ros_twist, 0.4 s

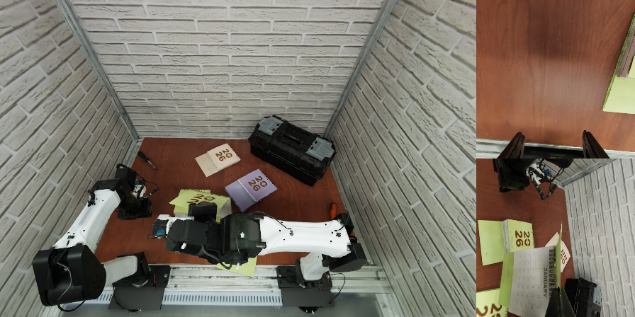R 118 73 345, 72 46 -51, 62 -10 78, 2. L 195 329 113, 7 0 -100, 13 -99 1, 53. Camera -130 -50 876, 63 0 -77, 0 -100 1

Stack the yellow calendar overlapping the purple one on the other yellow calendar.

right_twist: {linear: {x: 0.053, y: 0.098, z: -0.126}, angular: {x: -0.02, y: -0.04, z: 0.27}}
right_gripper: {position: 0.000}
left_twist: {linear: {x: -0.003, y: -0.002, z: -0.004}, angular: {x: -0.01, y: 0.01, z: 0.00}}
left_gripper: {position: 0.054}
